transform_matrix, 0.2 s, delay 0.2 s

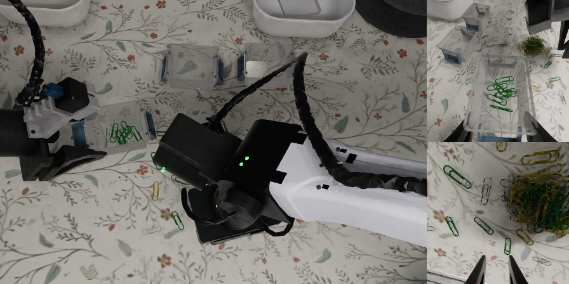R 144 -45 33, 0 9 -100, 26 -96 -8, 25. L 251 130 75, 21 -78 -59, -96 -27 1, 56. Camera 3 3 704, 36 -5 -93, -1 -100 5
right matrix: 0.966 0.259 -0.004 0.144 0.258 -0.962 0.087 -0.045 0.019 -0.085 -0.996 0.033; gripper: 0.025
left matrix: 0.163 -0.964 0.210 0.251 -0.564 -0.265 -0.782 0.130 0.810 0.009 -0.587 0.075; gripper: 0.056

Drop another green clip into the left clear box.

right matrix: 0.967 0.256 -0.005 0.144 0.256 -0.966 0.017 -0.057 -0.001 -0.018 -1.000 0.019; gripper: 0.026
left matrix: 0.162 -0.964 0.211 0.251 -0.563 -0.265 -0.782 0.130 0.810 0.008 -0.586 0.075; gripper: 0.014
